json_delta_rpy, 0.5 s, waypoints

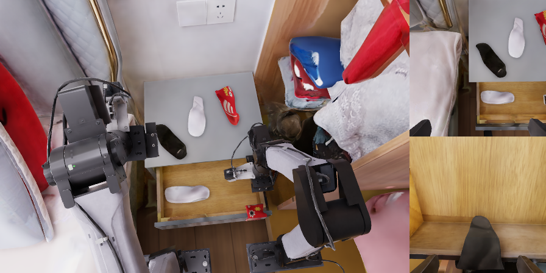R 243 -128 -25, -2 0 -100, 100 0 -2, 74. L 276 205 325, 50 1 -86, 0 -100 -1, 92. Camera 44 54 844, 39 -2 -92, -10 -99 -2

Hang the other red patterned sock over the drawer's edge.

{"right": {"position": {"x": 40.9, "y": 7.8, "z": 90.6}, "rotation": {"roll": 0.5, "pitch": -1.4, "yaw": -10.4}, "grip": 0.82}, "left": {"position": {"x": -0.1, "y": -0.1, "z": 0.1}}}
